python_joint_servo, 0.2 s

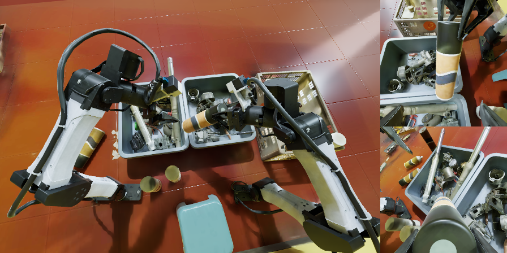R joints 23 68 80 -54 -32 4, 247 -104 336, 37 74 -56, 66 -63 -41, 57. L joints -28 90 109 -75 42 46, 254 48 359, 6 -79 -61, -100 -6 -1, 87. Camera 6 4 818, 37 -2 -93, 1 -100 2
right.servo_j([0.401, 1.189, 1.398, -0.947, -0.562, 0.070])
right.gripper.move(0.057)
left.servo_j([-0.493, 1.576, 1.899, -1.304, 0.742, 0.797])
left.gripper.move(0.087)

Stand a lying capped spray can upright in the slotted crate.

right.servo_j([0.310, 1.166, 1.509, -1.063, -0.540, 0.030])
right.gripper.move(0.016)
left.servo_j([-0.429, 1.493, 1.814, -1.290, 0.656, 0.786])
left.gripper.move(0.088)
